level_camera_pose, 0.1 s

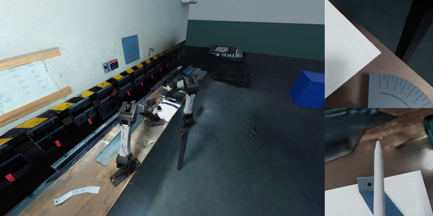R 47 749 1152, -57 74 35, 64 13 75, 8. L -28 787 843, 75 63 21, 30 -5 -95, 15. Camera 844, 0 62 79, 100 0 0
R512687538443574535564513575008 L493697461575563521530495405015

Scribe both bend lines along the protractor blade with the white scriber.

R516686541437568539559508581000 L499692466580557517521500402000
